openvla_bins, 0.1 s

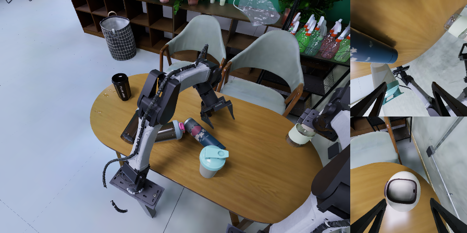R 560 42 683, 41 19 89, 71 54 -44, 87. L 193 21 692, 51 84 19, 84 -44 -31, 88. Camera 714, 0 -63 -78

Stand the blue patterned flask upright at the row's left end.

128 128 126 128 129 129 239 127 129 129 134 137 133 239
